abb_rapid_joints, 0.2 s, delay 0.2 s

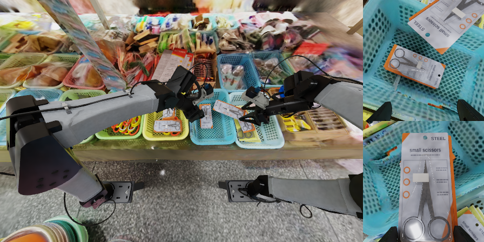R joints -16 89 66 -60 -38 -78, 307 -288 158, 25 58 -78, 90 -43 -2, 63. L joints -45 113 89 -28 17 17, 330 -88 154, 21 -62 -75, -93 -37 4, 76. Camera 54 -11 575, 46 0 -89, -1 -100 -1
T_ROB_R: MoveAbsJ [-15.9,89.5,66.3,-60.4,-38.5,-78.0], vmax, fine, tool0;
T_ROB_R: g_MoveTo 63.2;
T_ROB_L: MoveAbsJ [-44.9,112.6,88.7,-28.2,16.6,16.9], vmax, fine, tool0;
T_ROB_L: g_MoveTo 76.0;

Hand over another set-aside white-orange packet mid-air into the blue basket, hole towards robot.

T_ROB_R: MoveAbsJ [-10.8,100.9,78.0,-68.9,-36.9,-93.8], vmax, fine, tool0;
T_ROB_R: g_MoveTo 55.9;
T_ROB_L: MoveAbsJ [-43.5,121.4,104.0,-40.2,27.1,34.8], vmax, fine, tool0;
T_ROB_L: g_MoveTo 75.6;
